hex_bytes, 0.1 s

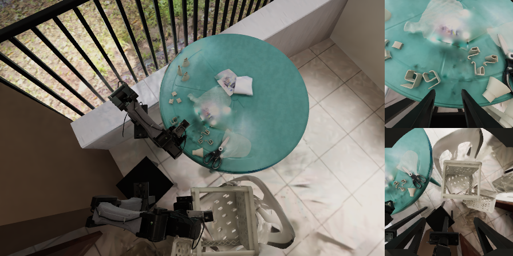R 3 866 -102, 44 90 6, 10 2 -99, 92. L -55 1099 284, 45 77 44, 71 -1 -70, 50. Camera 1180, 0 96 28, 100 0 0

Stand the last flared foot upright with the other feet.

8008008008008008000007E68727FA75F8468A3751
